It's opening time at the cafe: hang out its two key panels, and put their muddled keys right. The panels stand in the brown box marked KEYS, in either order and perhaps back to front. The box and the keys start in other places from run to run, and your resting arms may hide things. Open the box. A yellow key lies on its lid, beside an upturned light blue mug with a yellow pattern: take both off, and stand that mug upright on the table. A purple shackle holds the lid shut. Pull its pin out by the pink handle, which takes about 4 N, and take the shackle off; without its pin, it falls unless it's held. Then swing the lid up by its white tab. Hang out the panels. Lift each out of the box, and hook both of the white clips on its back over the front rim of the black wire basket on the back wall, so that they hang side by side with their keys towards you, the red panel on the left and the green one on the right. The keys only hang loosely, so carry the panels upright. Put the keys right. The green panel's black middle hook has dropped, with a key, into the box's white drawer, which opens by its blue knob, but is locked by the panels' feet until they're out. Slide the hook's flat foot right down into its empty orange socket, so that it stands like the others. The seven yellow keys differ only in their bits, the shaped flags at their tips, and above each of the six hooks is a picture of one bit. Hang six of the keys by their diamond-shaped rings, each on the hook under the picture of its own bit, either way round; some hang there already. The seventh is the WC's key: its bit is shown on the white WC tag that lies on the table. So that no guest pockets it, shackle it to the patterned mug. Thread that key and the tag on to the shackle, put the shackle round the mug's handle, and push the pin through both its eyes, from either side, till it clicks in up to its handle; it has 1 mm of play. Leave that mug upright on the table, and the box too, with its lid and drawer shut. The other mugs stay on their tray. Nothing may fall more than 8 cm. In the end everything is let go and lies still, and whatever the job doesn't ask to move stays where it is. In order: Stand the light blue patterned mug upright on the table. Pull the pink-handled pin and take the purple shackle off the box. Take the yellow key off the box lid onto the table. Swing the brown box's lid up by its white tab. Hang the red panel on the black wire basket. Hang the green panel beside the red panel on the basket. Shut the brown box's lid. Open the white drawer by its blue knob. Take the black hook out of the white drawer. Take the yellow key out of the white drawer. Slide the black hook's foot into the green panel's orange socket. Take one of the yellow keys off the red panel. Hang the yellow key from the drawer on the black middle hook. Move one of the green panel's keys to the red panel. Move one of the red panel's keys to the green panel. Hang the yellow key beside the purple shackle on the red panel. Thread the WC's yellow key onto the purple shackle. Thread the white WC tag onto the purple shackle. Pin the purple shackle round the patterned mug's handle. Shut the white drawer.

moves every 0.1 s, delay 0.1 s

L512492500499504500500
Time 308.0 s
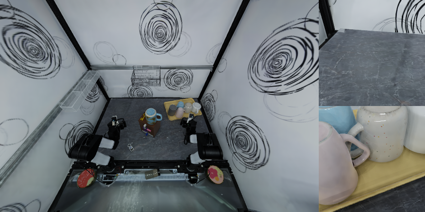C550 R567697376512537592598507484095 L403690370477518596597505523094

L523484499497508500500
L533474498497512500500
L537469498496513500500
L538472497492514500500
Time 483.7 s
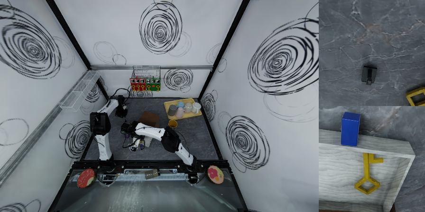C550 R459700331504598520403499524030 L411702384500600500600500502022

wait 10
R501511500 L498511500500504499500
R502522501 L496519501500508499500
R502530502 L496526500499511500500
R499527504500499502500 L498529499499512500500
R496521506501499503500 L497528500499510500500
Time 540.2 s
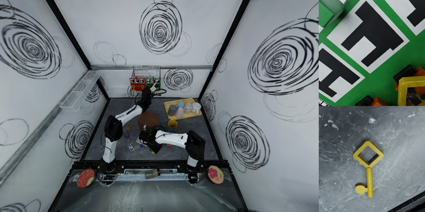C550 R490702308500600500577500436046 L475637425497501600569572501046

L501502502
hold
hold
hold
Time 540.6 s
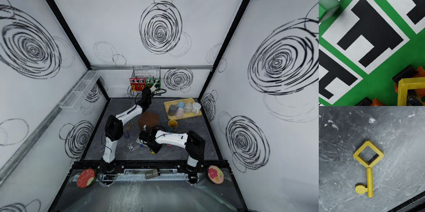C550 R490702308500600500577500436046 L475637426497501600569572501046

hold
hold
hold
L500500499500501501471
L500500499500500501471
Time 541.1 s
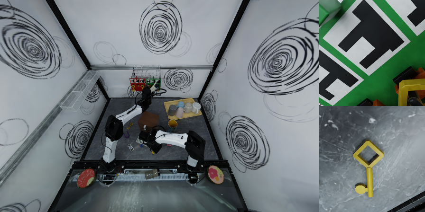C550 R490702308500600500577500436046 L475637426497501600569572501040

L500501499500500501485
L499500499500500500493
L499500499500500500493
L499501500500500500493
L502494497501501499490
L504487494502501498490
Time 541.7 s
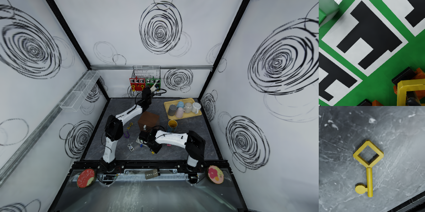C550 R490702308500600500577500436046 L475637426497501600569573501026

L504487492
L504487489502502499490
L502487488
L501487489
L500486489
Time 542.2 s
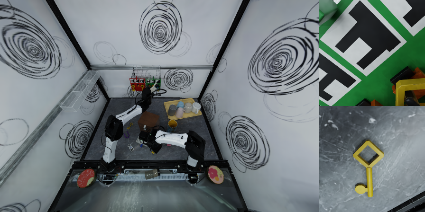C550 R490702308500600500577500436046 L475637426498501600568573501026

L500486490
L500486490
L500486490
L500486490
L500487491
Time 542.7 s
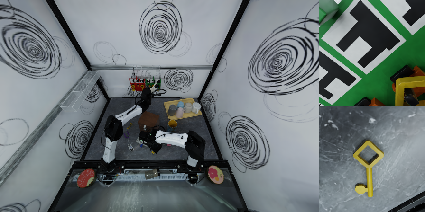C550 R490702308500600500577500436046 L475637425498501600568573500026

L500489494
L500494497
hold
L500502501
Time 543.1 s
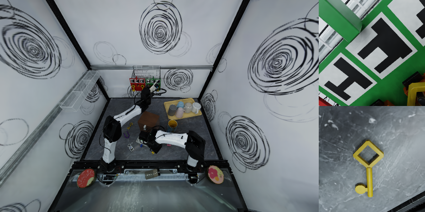C550 R490702308500600500577500436046 L475633423499499600569572501026

L500502501
L500502501
L500502501
L500502501
L501502501
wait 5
L500502501
hold
hold
hold
L500502493498500500490
L500502486498501501490
L487501480497501501490
L473491476
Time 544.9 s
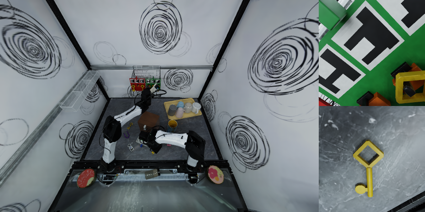C550 R490702308500600500577500436046 L476639421500504600567574497026

L459477481502501497490
L453471487505500494490
L449473495506499494490
L464483498504500495490
